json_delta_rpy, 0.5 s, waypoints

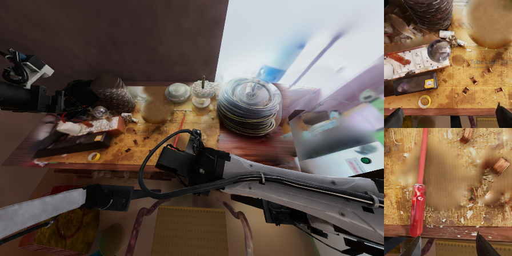R 176 45 107, 42 21 -88, -6 -96 -26, 55. L 271 447 298, 46 1 -89, 2 -100 0, 92. Camera 62 6 559, 49 5 -87, 6 -100 -3

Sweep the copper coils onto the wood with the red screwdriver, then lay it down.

{"right": {"position": {"x": -7.3, "y": 62.4, "z": -12.6}, "rotation": {"roll": 4.3, "pitch": -1.4, "yaw": -2.9}, "grip": 0.61}}
